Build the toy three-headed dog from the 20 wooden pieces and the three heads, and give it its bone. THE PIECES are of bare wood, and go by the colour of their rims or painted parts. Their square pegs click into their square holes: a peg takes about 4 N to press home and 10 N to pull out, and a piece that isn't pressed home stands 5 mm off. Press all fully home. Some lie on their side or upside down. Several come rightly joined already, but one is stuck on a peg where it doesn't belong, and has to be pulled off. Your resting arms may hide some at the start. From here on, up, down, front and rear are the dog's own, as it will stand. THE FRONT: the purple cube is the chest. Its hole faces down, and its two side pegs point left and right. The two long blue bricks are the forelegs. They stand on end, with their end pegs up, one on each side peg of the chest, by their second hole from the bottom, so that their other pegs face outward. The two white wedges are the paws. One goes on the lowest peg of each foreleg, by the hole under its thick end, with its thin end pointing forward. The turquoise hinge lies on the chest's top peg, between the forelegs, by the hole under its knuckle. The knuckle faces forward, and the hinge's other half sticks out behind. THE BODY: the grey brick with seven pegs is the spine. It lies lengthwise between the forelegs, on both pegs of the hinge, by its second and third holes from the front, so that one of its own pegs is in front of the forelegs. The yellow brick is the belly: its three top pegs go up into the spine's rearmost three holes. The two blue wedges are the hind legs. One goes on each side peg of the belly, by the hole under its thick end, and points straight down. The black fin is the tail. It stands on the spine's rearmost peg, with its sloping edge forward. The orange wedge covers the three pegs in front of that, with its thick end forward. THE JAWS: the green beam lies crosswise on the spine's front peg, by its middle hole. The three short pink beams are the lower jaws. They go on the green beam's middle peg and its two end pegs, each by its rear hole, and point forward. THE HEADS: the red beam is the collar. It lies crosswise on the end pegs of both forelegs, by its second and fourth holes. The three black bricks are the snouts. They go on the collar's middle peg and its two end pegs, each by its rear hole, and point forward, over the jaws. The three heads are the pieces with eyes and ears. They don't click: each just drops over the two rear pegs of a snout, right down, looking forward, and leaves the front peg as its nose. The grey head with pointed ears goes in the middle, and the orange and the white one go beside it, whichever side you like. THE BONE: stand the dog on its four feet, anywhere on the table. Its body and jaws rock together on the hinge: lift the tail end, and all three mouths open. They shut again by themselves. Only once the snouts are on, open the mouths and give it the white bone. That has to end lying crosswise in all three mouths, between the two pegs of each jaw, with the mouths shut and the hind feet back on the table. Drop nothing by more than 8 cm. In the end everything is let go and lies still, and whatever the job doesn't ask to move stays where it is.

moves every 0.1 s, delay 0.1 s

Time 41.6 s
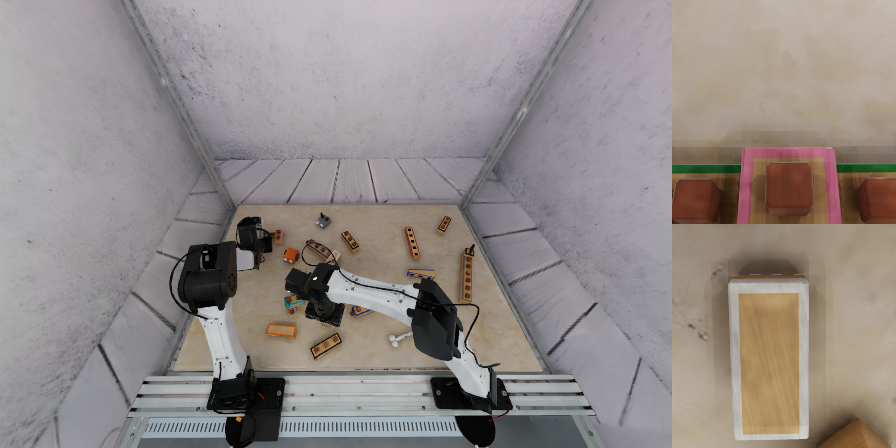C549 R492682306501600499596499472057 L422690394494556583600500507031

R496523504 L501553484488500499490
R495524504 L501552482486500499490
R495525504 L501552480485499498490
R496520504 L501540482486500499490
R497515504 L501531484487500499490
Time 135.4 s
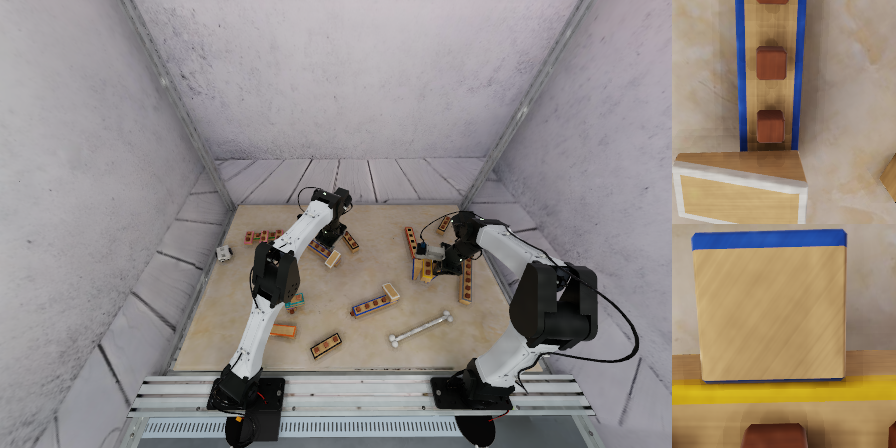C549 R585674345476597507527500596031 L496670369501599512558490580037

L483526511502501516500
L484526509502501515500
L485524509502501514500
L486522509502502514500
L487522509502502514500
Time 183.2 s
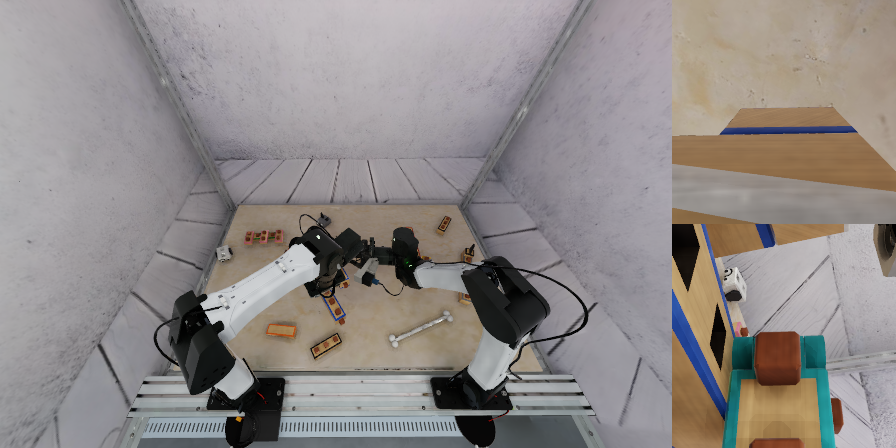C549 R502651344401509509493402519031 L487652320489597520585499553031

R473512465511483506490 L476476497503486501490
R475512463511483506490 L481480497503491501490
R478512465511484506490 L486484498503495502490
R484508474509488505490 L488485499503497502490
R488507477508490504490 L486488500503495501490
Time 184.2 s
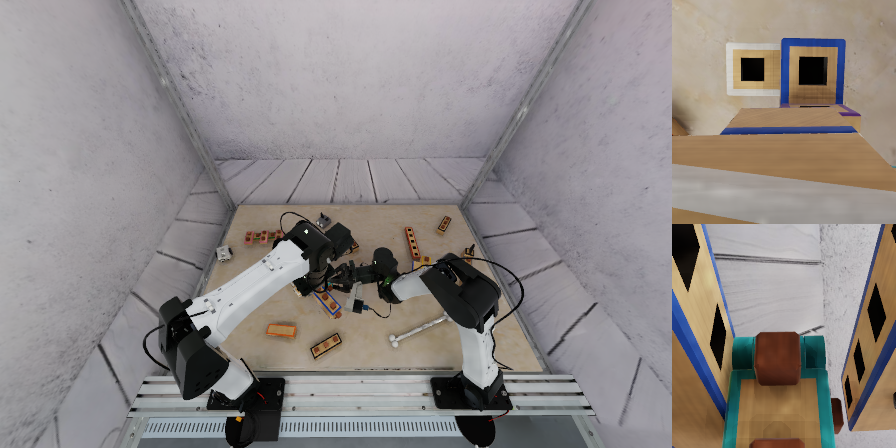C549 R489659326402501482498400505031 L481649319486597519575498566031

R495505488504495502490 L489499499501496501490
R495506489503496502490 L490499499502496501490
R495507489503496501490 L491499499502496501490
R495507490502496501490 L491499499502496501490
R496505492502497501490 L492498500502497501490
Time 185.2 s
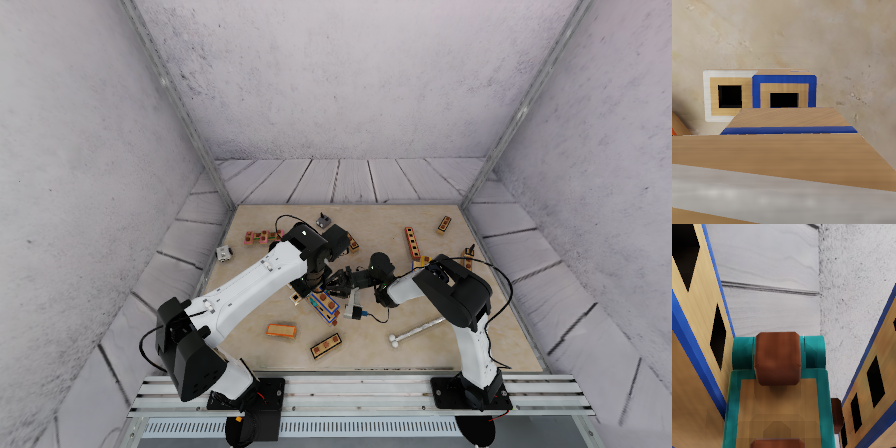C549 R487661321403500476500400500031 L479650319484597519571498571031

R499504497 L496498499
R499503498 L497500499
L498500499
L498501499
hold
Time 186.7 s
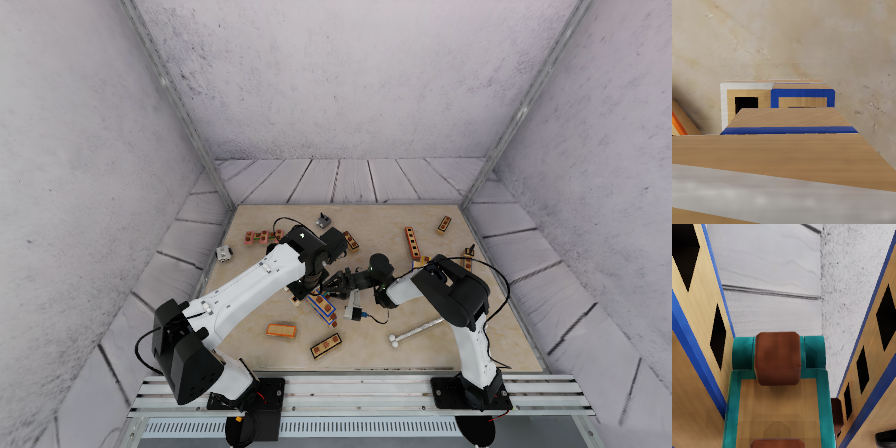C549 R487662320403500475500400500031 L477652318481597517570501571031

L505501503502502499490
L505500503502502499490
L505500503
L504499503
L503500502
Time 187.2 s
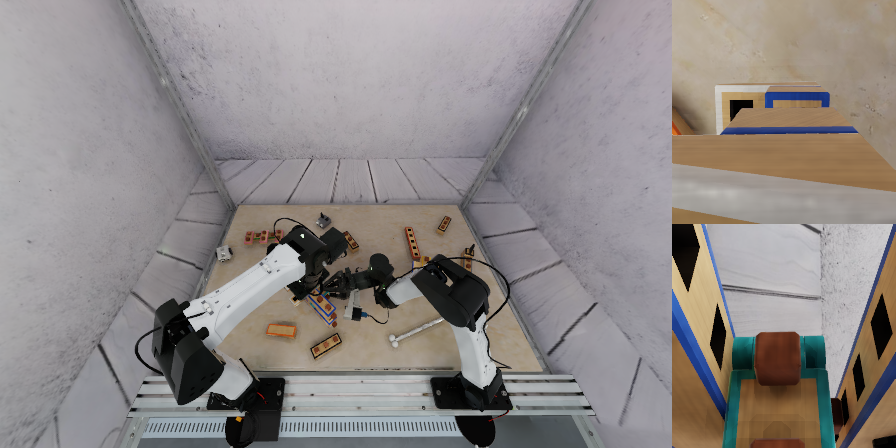C549 R487662320403500475500400500031 L477652319482597519570500571031

L502500501
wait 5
L501501500
hold
hold
L500502500
L500502500
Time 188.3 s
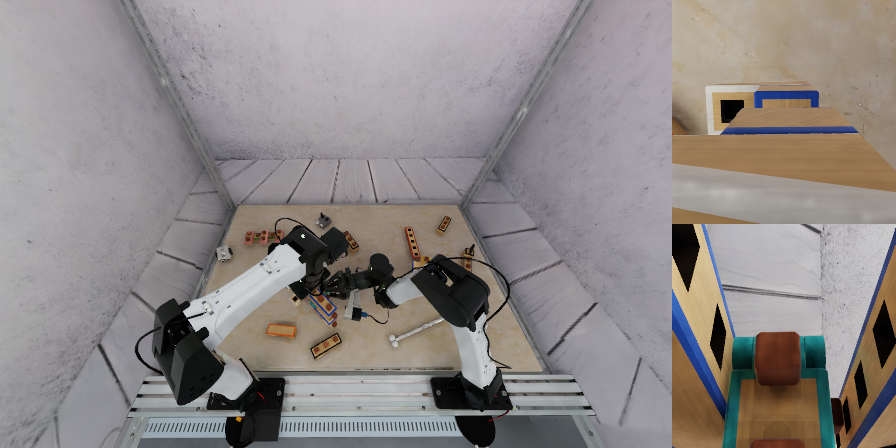C549 R487662320403500475500400500031 L478652319482596520571499570031

L500502500
L501502500
hold
hold
hold
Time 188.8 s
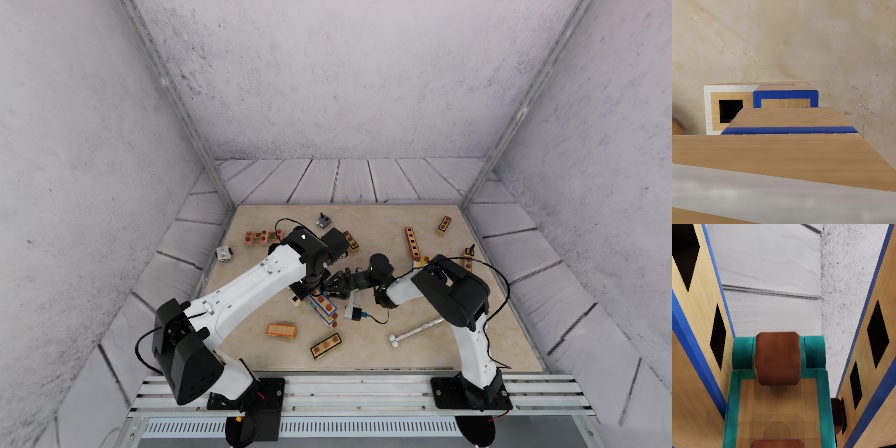C549 R487662320403500475500400500031 L478653319482596520571499570031

L500502500
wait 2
L500502500
L500503500
L500504500
L500505500
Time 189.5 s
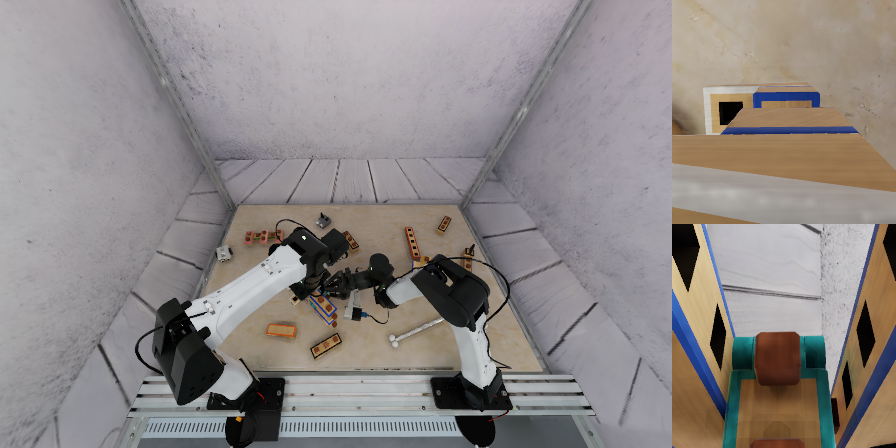C549 R487662320403500475500400500031 L478653319482596520571499570031

L500503500
hold
hold
hold
R500491503503500503490 L499515499498499500490
R500484504506501505490 L498529499497499501490
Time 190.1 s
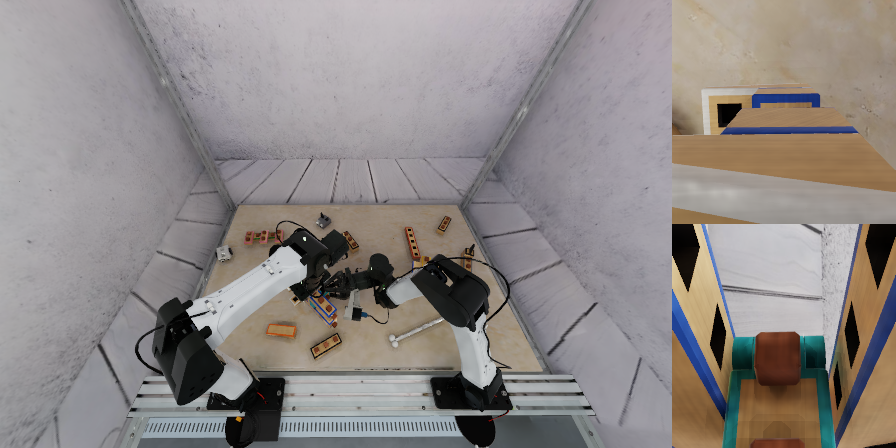C549 R487662320403500475500400500031 L478655319482596520571499570031

R501480505507501506490 L498533498497499501490
R500472505510501508490 L498528497496499501490
R499462505513501511490 L498523497496500501490
R498458505513500512490 L497519497496500502490
R498457505513500512490 L498517497496500502490
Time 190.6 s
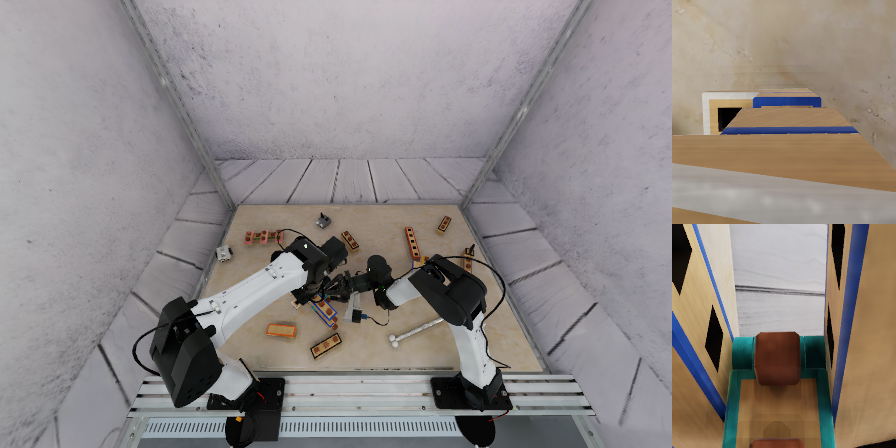C549 R487667320403504475495400504031 L478661319483596520571498570031

R498461504511500511490 L498508497496499502490
R498464503510500510490 L498502498496499502490
R499467503509500509490 L498497499497499502490
R499469504508500509490 L498493499497500502490
R499473503506500507490 L498492499497500502490
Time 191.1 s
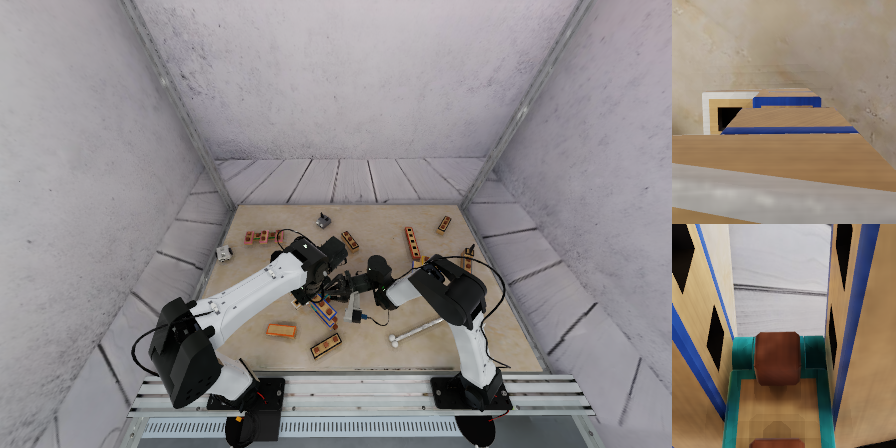C549 R487667320403503475496400503031 L478660319483596521571498570031

R499477503504500506490 L498492499498500502490
R500480503504500505490 L498492499
R500483503503500504490 L498492500
R500486502503499503490 L498490500
R500487502502499502490 L498491500
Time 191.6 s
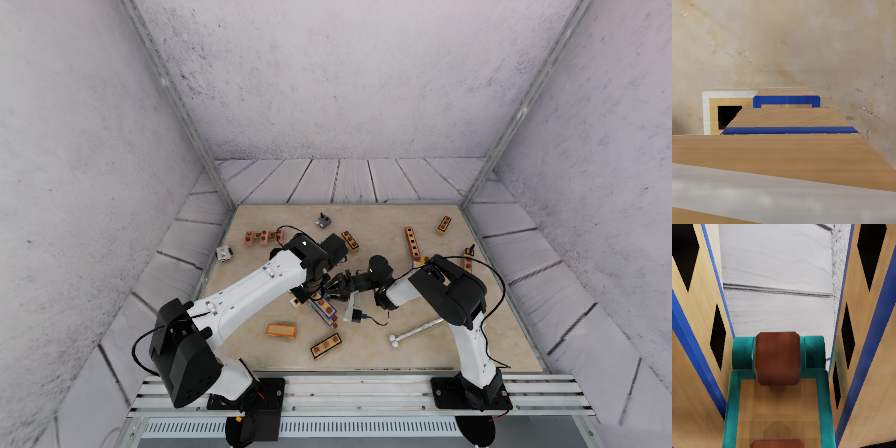C549 R487665320403501476498400502031 L478657319483596520571498570031

R500488502502499502490 L499494500
R499488502502499502490 L498496500
R499488502502499502490 L498497501
R499488502502500502490 L499497501
R499488502502500502490 L499497501
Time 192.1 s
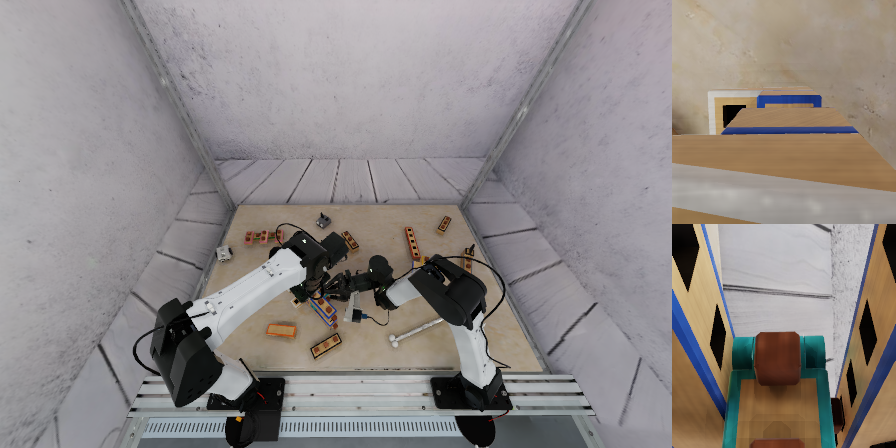C549 R487665320403501475498400502031 L478656319482596520571499570031

R499488502 L500498501
R499489502
R500491501
R500495501
R500497501
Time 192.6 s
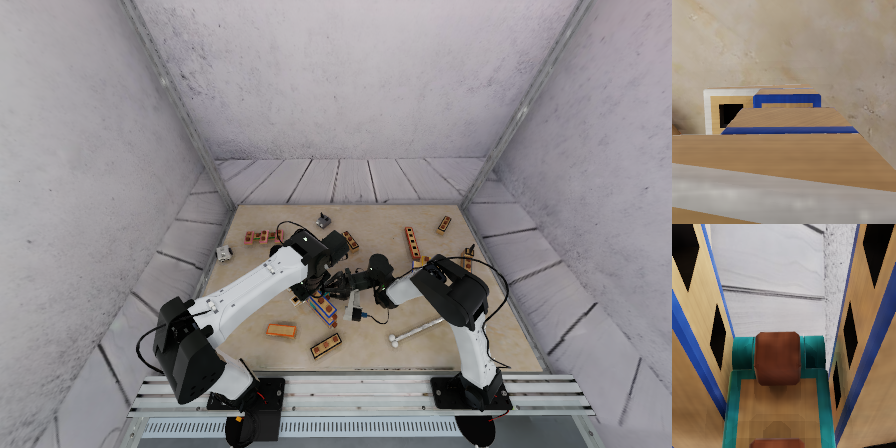C549 R487663320403500475499400501031 L478655319481596519571500570031

R500498501
R500498501
R500498501
R500498501
R500498501
R500498501
hold
R500498500
R500498500
R500489501504500503490 L500516498499500500490
R499480502507500506490 L499531497498500500490
R499476502509500507490 L499537496497500500490
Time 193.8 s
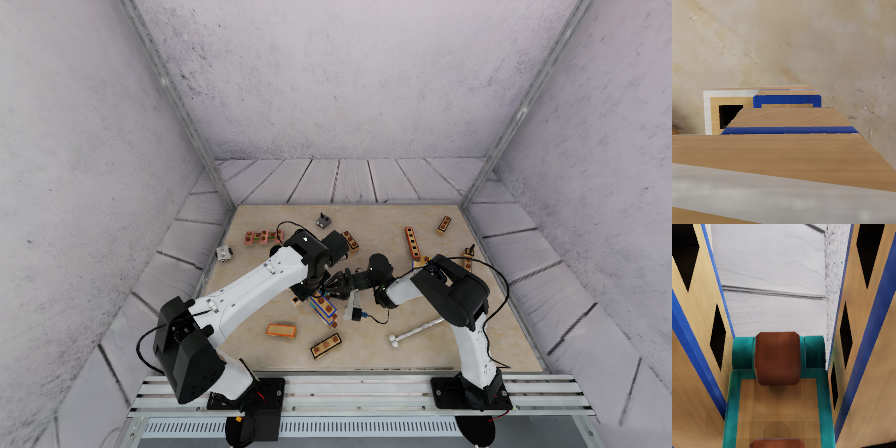C549 R487663320403501475498400502031 L478656319481596519571500570031

R499469502512500510490 L499534495496500501490
R499462503514500513490 L499533494495500502490
R499460502514500513490 L499529494495500503490
R498458502514499514490 L499527494495500503490
R498462501512499513490 L499516494495499503490
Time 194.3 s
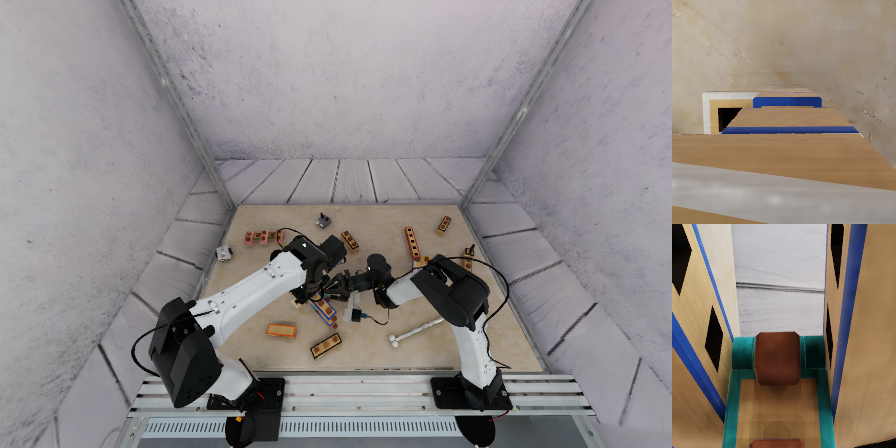C549 R487667321403505476494400504031 L478660320484597521572497570031

R498466501510499512490 L499508495496499503490
R498469500509499511490 L499503495497499503490
R499472500508499510490 L499499496497499502490
R499477500507499508490 L499498496498499502490
R499480500506499507490 L499498496
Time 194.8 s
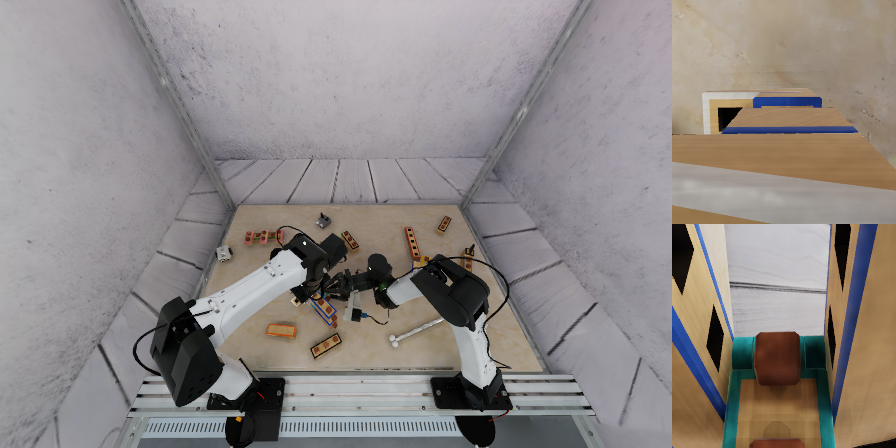C549 R487665321403503476496400503031 L478659320483596520572498570031

R499484499505499506490 L499497496
R499487499504499505490 L499496497
R499490499503499504490 L499494497
R500494499503499503490 L499493497500499501490
R500494499503499503490 L499495497
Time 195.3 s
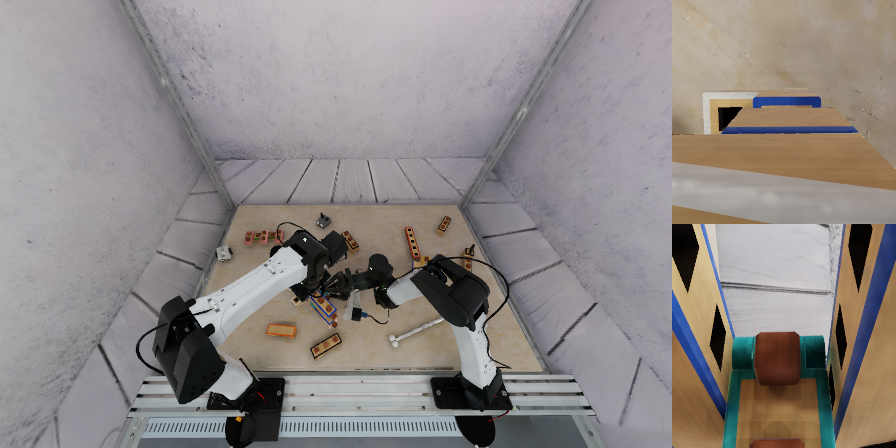C549 R487664321403502476498400503031 L478656320482597519572499570031

R500495499503499502490 L499497497
R500495499503499502490 L499498497
R500496499503499502490 L499498497
R500496499503499502490 L499498497
R500496499503499502490 L499498497
R500496499503499502490 L499498498
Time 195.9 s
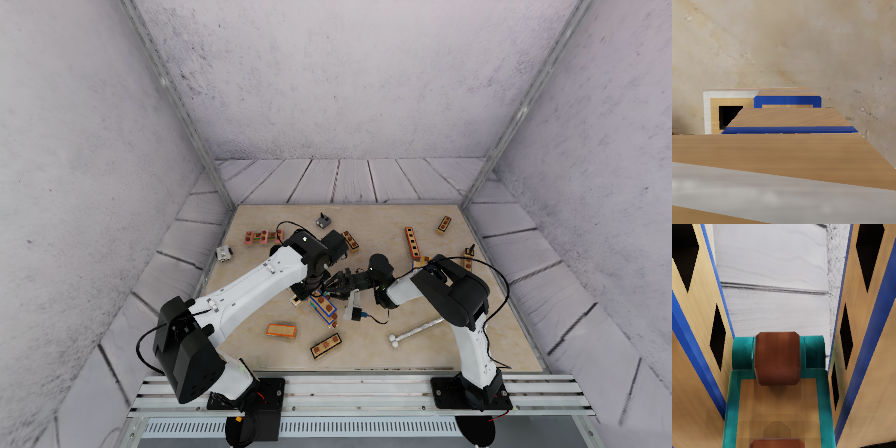C549 R487663321403501476498400503031 L478656320482597519571499570031

R500496499503499502490 L498499498
R500497499502499501490 L498499499
R500497499 L498500499
R500498499 L498500499
R500498499 L498500499
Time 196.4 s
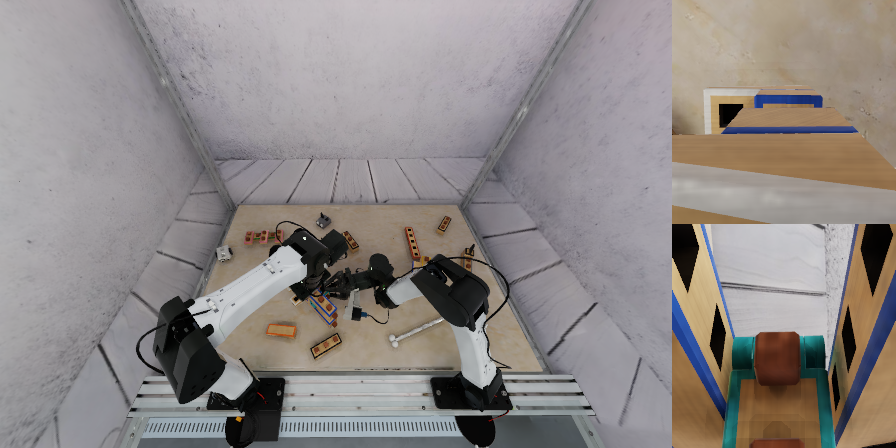C549 R487663321403501476499400502031 L478655320482597519570499571031

R500498499 L498500499
R500498499
R500498499
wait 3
R499490501504500503490 L499515498498501501490
R499481502507500506490 L498531497497501501490
R498474503509500508490 L498542496496501502490
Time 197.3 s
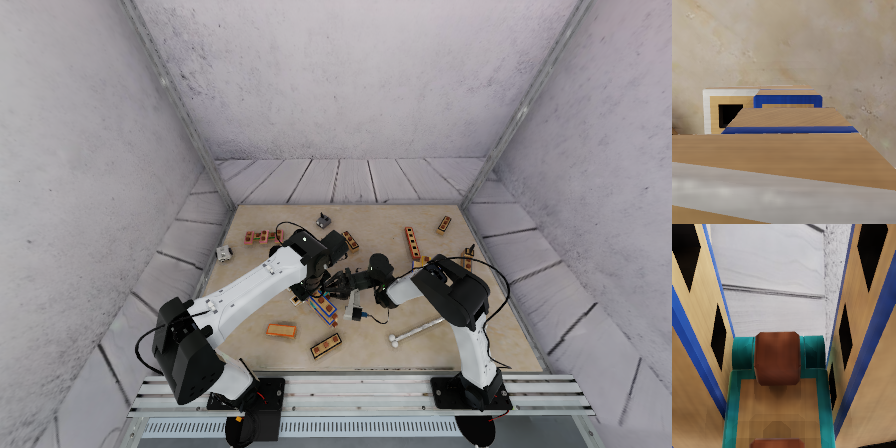C549 R487663321403501475499400500031 L478656319483597520571498571031

R498473503508501508490 L499537496496500502490
R498470503508501509490 L499533497494500504490
R498468503507501509490 L499529497493501504490
R498466503507501510490 L499528497493501504490
R498466503507501510490 L499528497493501505490
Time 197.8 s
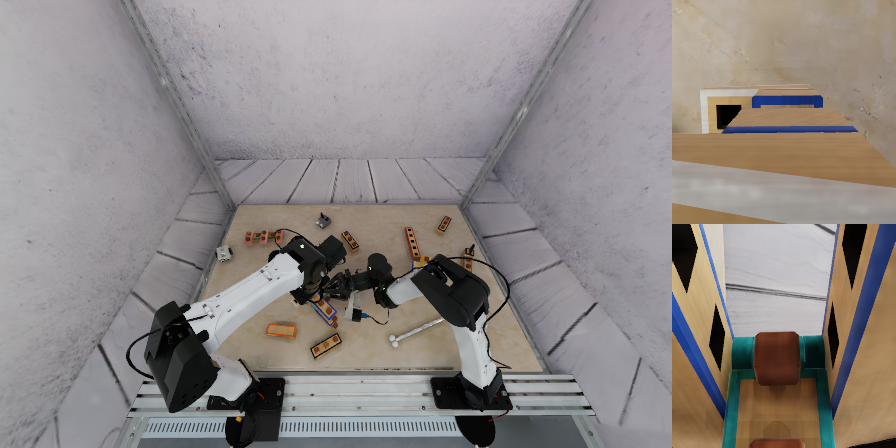C549 R487665320403503475497400499031 L478659319485596522571495570031

R498466503507501510490 L499528496493500504490
R498466503507501510490 L499528496493500504490
R498466503507501510490 L499528497493500505490
R498467503507501510490 L499528496493501505490
R498467503507501510490 L499528496493501505490
R498469503508500510490 L499529496493501505490
R498471502509500509490 L500530497493500504490
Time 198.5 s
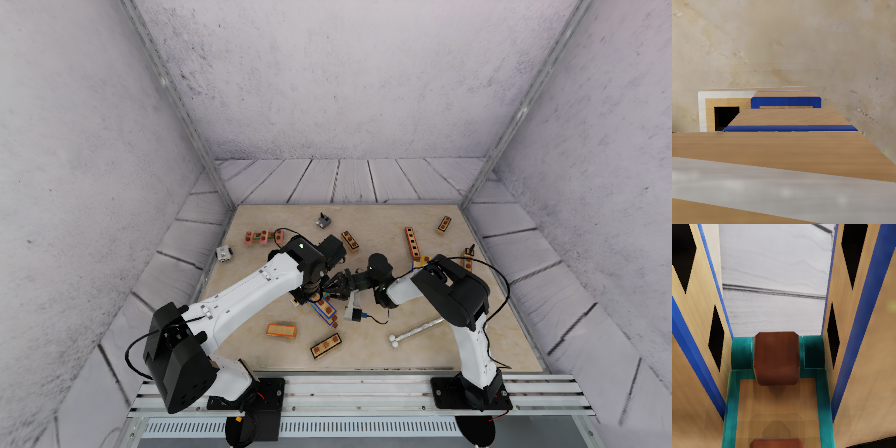C549 R487664321403502475498400501031 L478658319485596523571494570031

R499472502509500509490 L500531497492500504490
R499473502510500509490 L501531497492500504490
R499474502511500509490 L501531496492501504490
R499475501511500509490 L502532495492500503490
R500476500512500509490 L503533494491500502490
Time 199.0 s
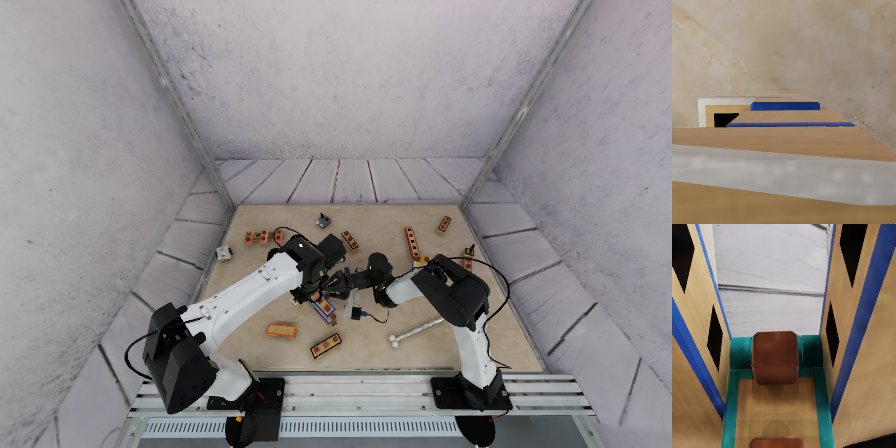C549 R487663321403501475498400503031 L477657320483595525571494570031

R501477500512500509490 L503534494490500502490
R501478499512500509490 L504534493490500502490
R501478500512500509490 L504534493490500502490
R501479500512500508490 L504534493490500502490
R501479500512500508490 L504534493490500502490
R501480500512500508490 L504534493490500502490
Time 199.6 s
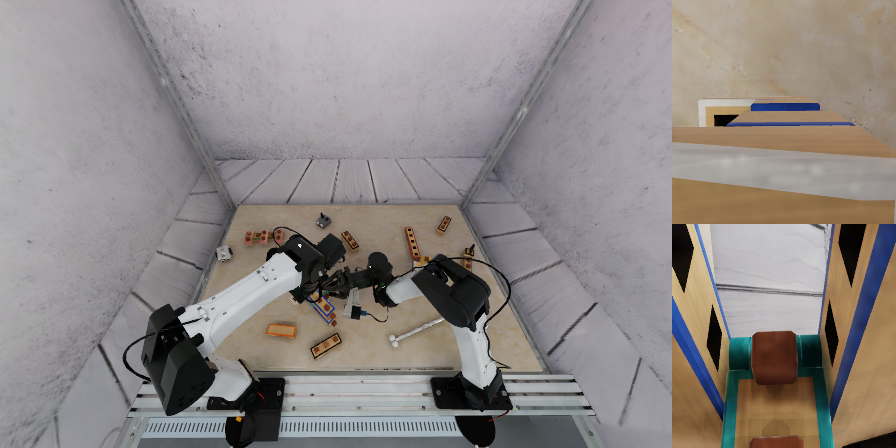C549 R486662321403501475498400503031 L477656320484595526571493570031

R501480500512500509490 L504534493490500502490
R501481500512500509490 L504534493490500502490
R501481500512500509490 L504534493490500502490
R501481500512500509490 L504534493490500502490
R501481499512500509490 L504534493490500502490
R501481499512500509490 L504535493490500502490
R501481499512500509490 L504535493490500502490
R501481499512500509490 L504535493490500502490
R501481499512500509490 L504535493490500502490
R501482499512500509490 L504535493490500502490
R501482499512500509490 L504535493490500502490
R500500500500500500490 L500500500500500500490
hold
R501506500 L500507499
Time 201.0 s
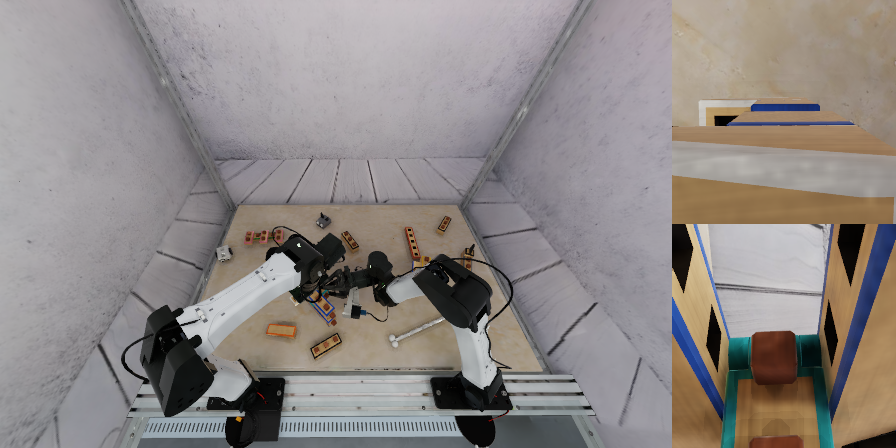C549 R486660322403501475498400503031 L476654321484595527572492569031

R502515498 L501516498496500501490
R503522498497500498490 L503523497494499502490
R503523497497500498490 L503524497493499502490
R503523497497500498490 L503524497493499502490
R503523497497500498490 L503524497493499501490
R503523497497500498490 L503524497493499501490
R503522497497500498490 L503524497493499501490
R503522497497500498490 L503524497493499502490
R503521497498500498490 L503524497493499502490
R503520498498500498490 L503524497493499501490
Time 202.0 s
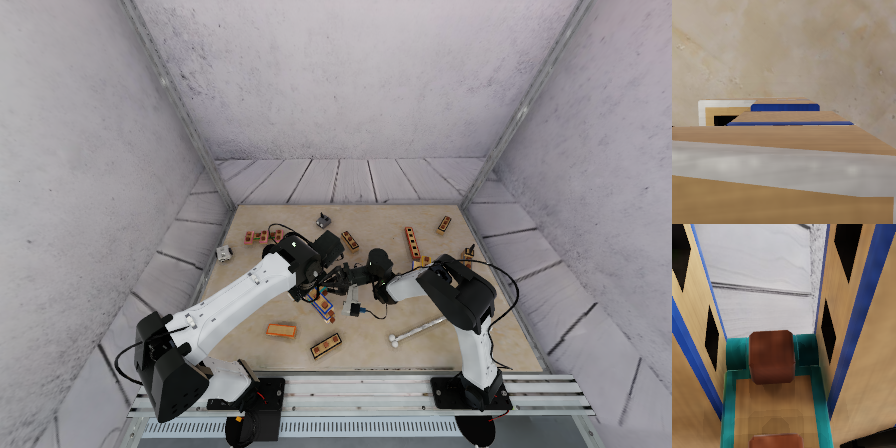C549 R485657322403499475500400501031 L476651321484594530572490569031

R503519497498500498490 L503522497494499501490
R503517497 L503521497494499501490
R503514498 L503519497494499501490
R502512499 L502517498495499501490
R502511499 L501516498495499500490
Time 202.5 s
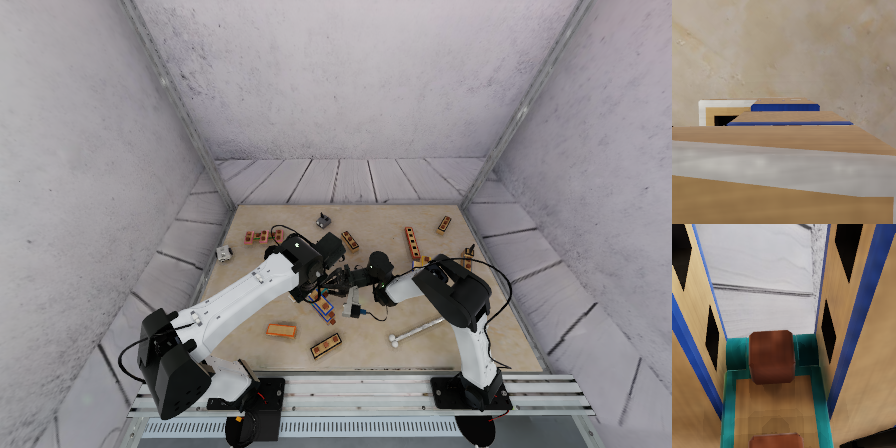C549 R486659322403499475501400502031 L476653320483594529572492569031

R501511499 L501516498495499500490
R501510499 L501515498496499500490
R501508500 L501514499496499501490
R501507500 L501512499496499501490
R500503500 L500508499497499500490
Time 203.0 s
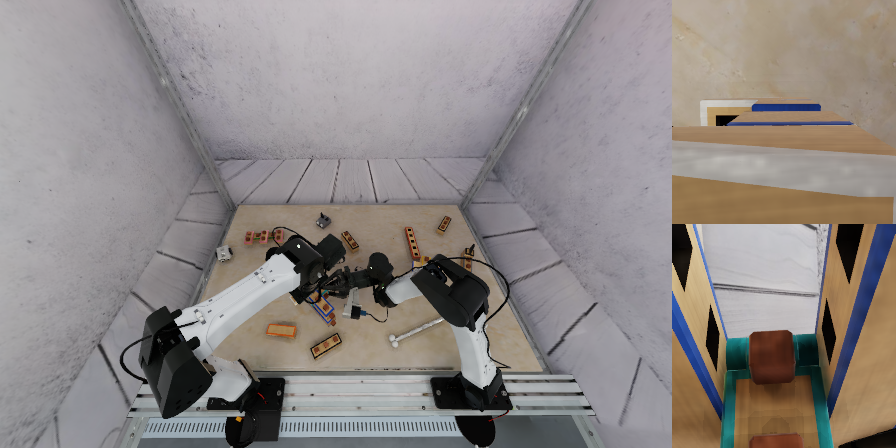C549 R486661321403499475500400502031 L476655320483595527572493569031

R500501500 L500506499
L500505499
L500504499
L500504499
L500503500
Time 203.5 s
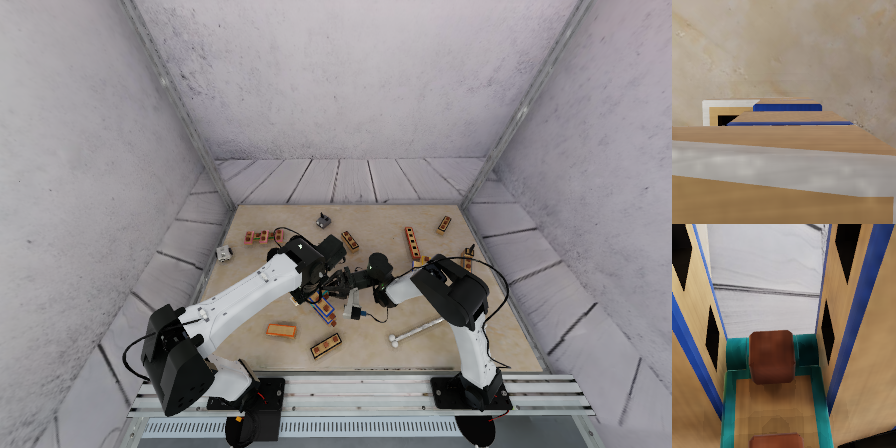C549 R486662321403500475499400502031 L476656320483595526572494569031

L500502500
R500498501
R500497501
R499497501
R499497501 L500501500499500501521
R499497501 L500501500499500501521
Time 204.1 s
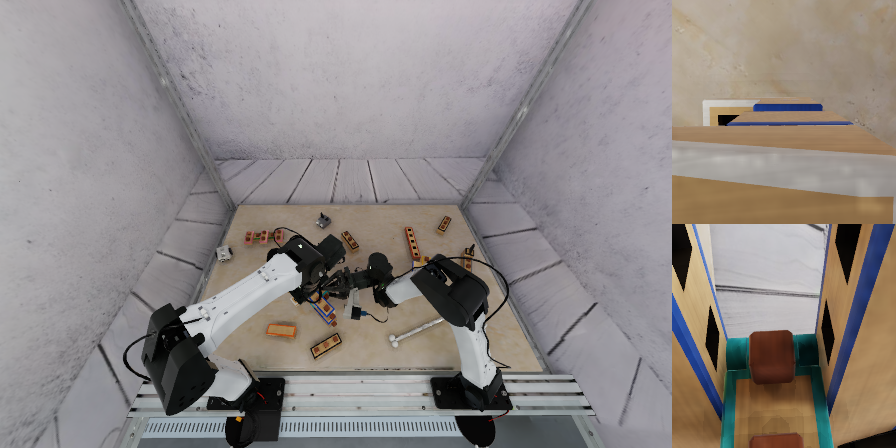C549 R486662321403501475498400503031 L476657320483595525572494570032

R499497501 L500501500500500501518
R499504499497500498490 L504494502503501498500
R499510498495500496490 L505490503504501497500
R499510498495500496490 L505490503504501497500
R499510498495500496490 L506482500504501497500
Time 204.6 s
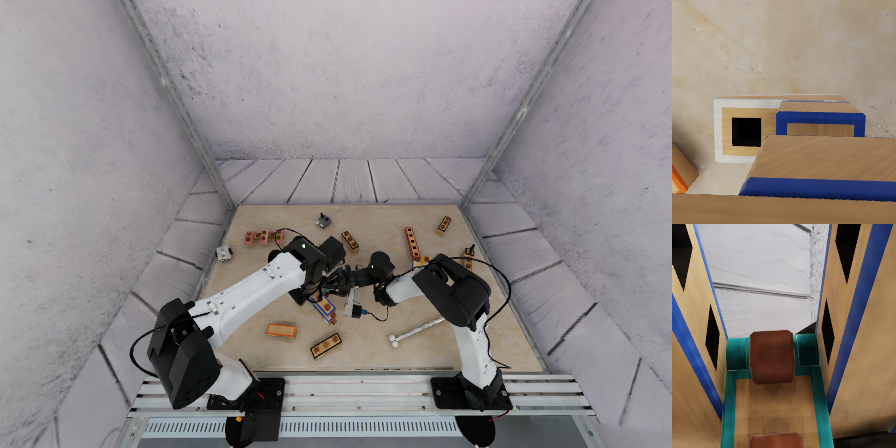C549 R487659322403498475502400499031 L475660319480596521571499571051

R499510498496500496490 L507474498504501497500
R499508498497500497490 L507468496503500498500
R500506499498500498490 L505467494
R500504499 L498468492502499500500
R500503500 L492470490502498500500
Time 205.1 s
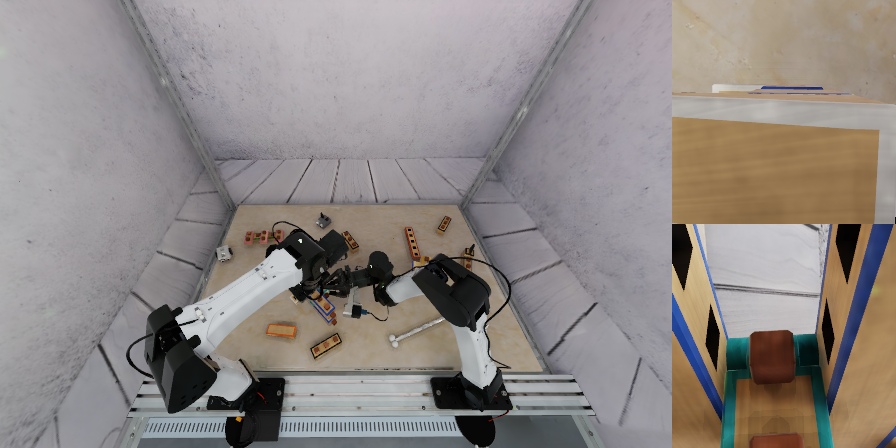C549 R487661322403500475499400502031 L477650319483595525571494571051

R500502500 L482471490503496500500
R500502500 L474470492505494500500
R504496501495503498490 L465474493507492499500
R508491503490505496490 L458479494509490499500
R509487504488505495490 L460485495509491500500
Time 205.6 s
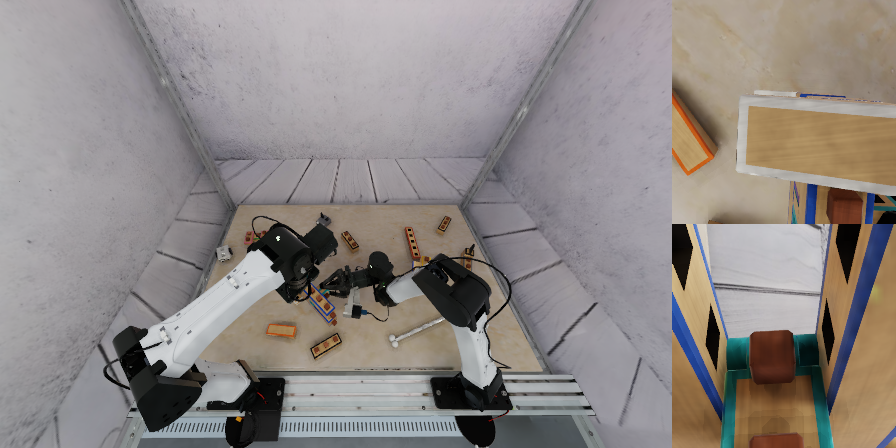C549 R487661321403501475498400504031 L470640315484594529566489574051

R509484506486506495490 L459496494508491501500
R510487508484507494490 L459503495508491501500
R511494508482507493490 L460506497508491500500
R511497507481507492490 L463509500510492499500
R511498507481506492490 L466514503511493499500
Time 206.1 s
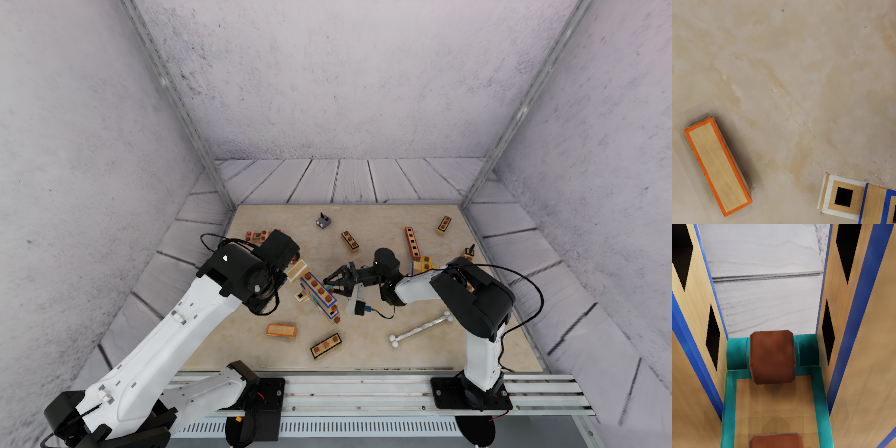C549 R490656323402504482492403521031 L450639310480592535551479583051

R511498506482506493490 L468517504511494499500
R511498506482506493490 L472521507511496499500
R511499505481506493490 L475523509511497499500
R510499505482506493490 L478525510511498499500
R512499505480507492490 L490515512509501499500
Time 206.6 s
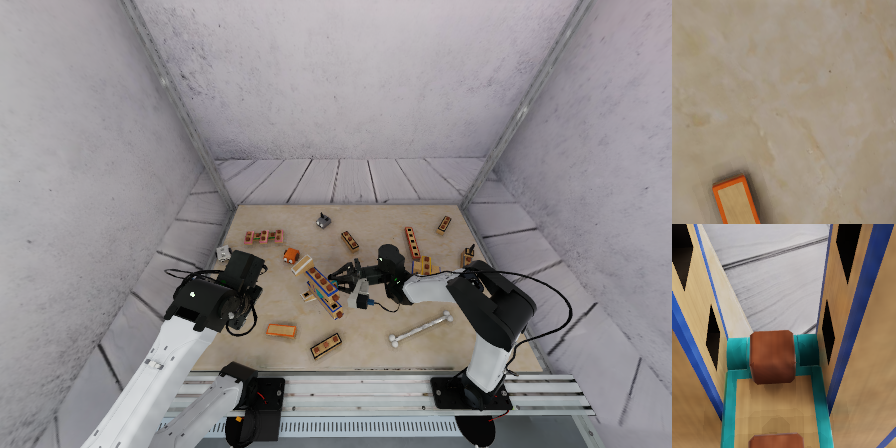C549 R494654325401509488487409539031 L436648306475589539540473588051

R514500506478508492490 L500504515507504499500
R516502506475509491490 L505496516506505499500
R516504506474509491490 L506497514504504499500
R516507506473509490490 L505498512503504499500
R516508505473508490490 L505499511502504499500
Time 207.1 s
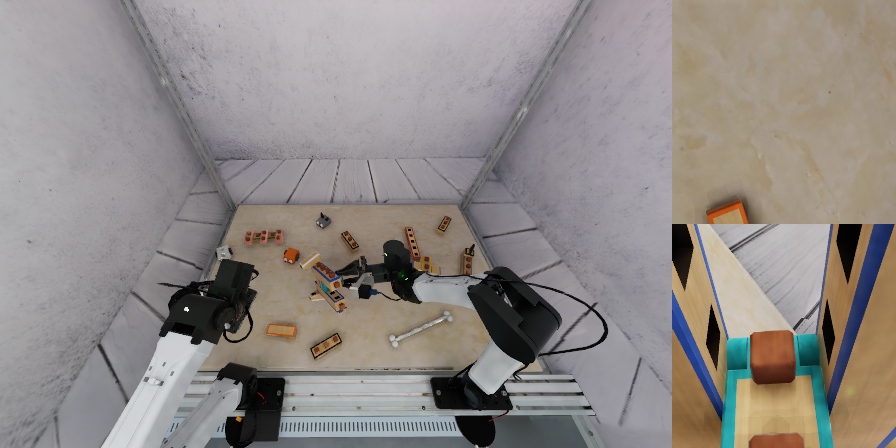C549 R499654327402518497484425564031 L434651307475586544539467586051

R516510505473508490490 L504499509502503499500
R515509505474508491490 L503499506
R514508505474508491490 L501499503
R514505506475508492490
R513504507476508493490
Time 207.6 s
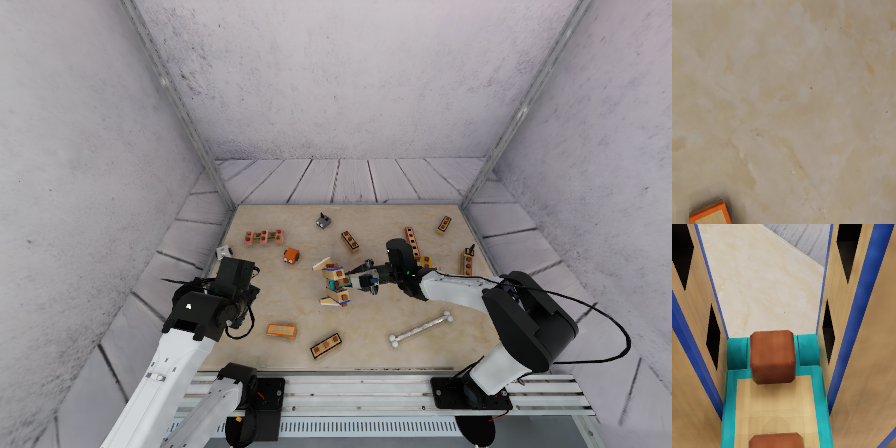C549 R505659329405531501484448584031 L435650310478586546542466584051

R513504507476508493490
R513507506476508493490
R513509505476508493490
R513512505476508493490
R513516504475508493490
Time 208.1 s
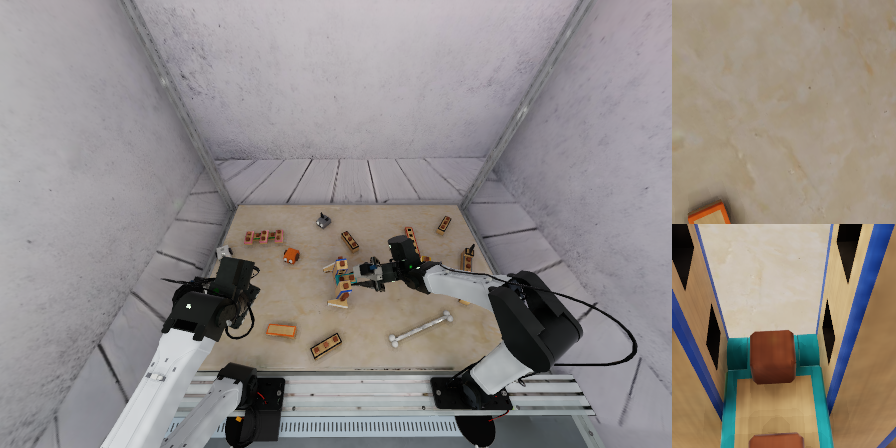C549 R511664332409542503491475596031 L435650310478586546542466584051

R508511503481505496490
R505515502485503498490
R502517501488501499490
R501517501490500500490
R500515501491500500490
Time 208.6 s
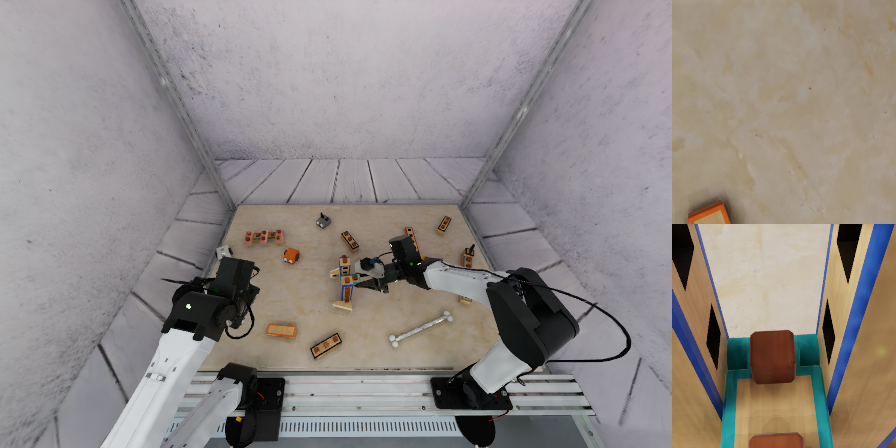C549 R514670333413549502497492600031 L435650310478586546542465584051

R500512501492500501490
R500510501493500501490
R500510501493500502490
R500510501494500502490
R500510501494500502490
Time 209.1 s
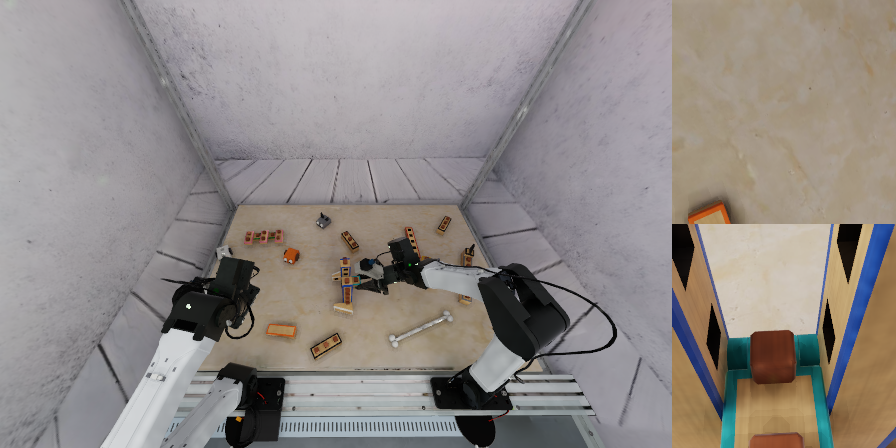C549 R515674333414551501499498600031 L435650310478586546542466584051

R499507500495499502490
R498505500496499503490
R498504500496498503490
R498503500497498503490
R498503500497498503490
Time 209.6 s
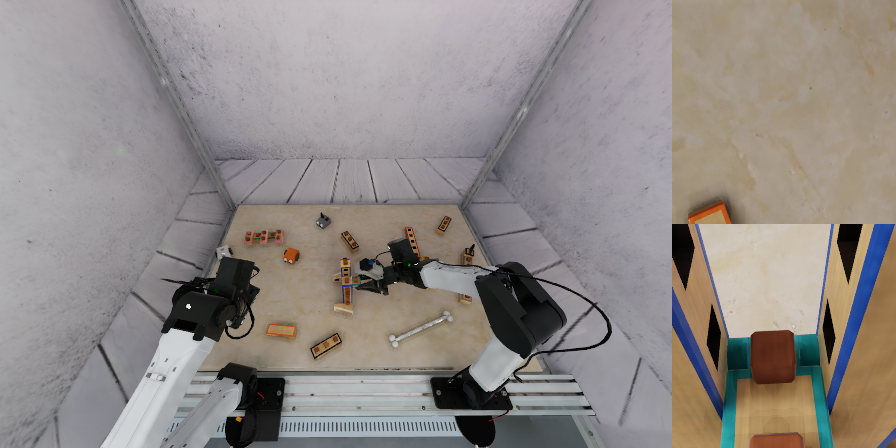C549 R516675333414552501500500600031 L435650310478586546542466584051

R498502500497498503490
R498500499497498503490
R497498499498498503490
R497497498499498502490
R498497498
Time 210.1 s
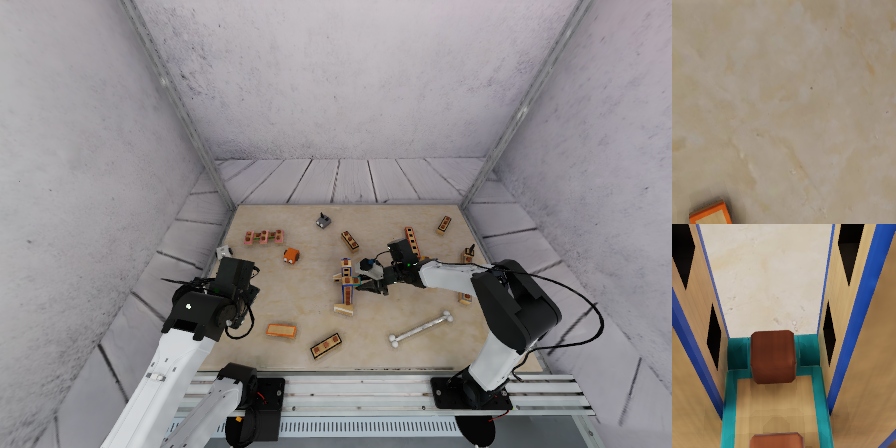C549 R516677334414551499500502600031 L435650309478586546542466584051

R498497499
R498498499
R499498499
hold
hold
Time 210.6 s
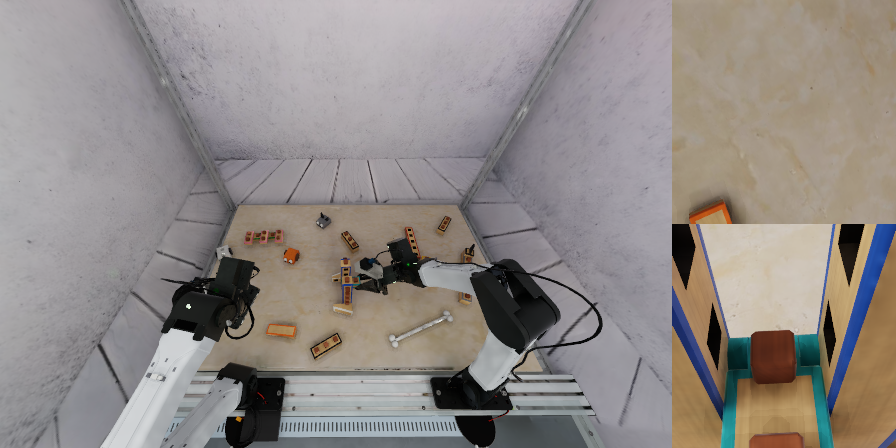C549 R515676334413550498499502600031 L435650309478586546542466584051

hold
R499503498500502501490
R498506497501503501490
R498508497502504502490
R499507498502504501490
R499503500503503500490
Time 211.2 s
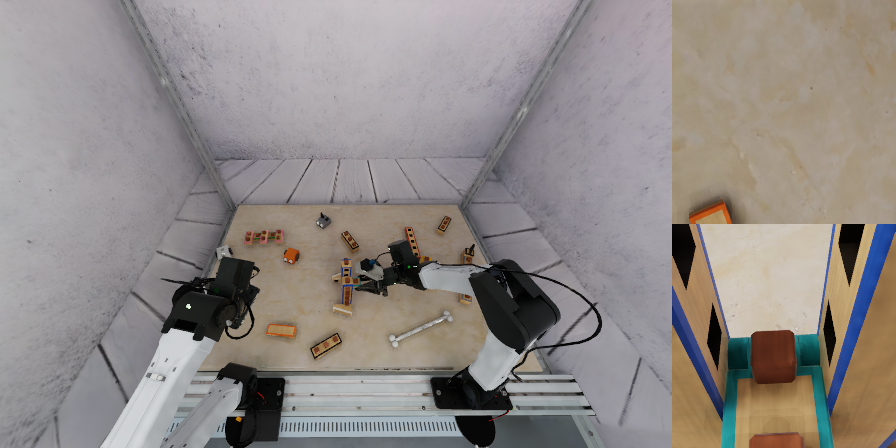C549 R515677333412548500501502600031 L435650309478586546542466584051

R500503500502503499490
R500503500502502499490
R501504500502502499490
R501503501502502498490
R501502501
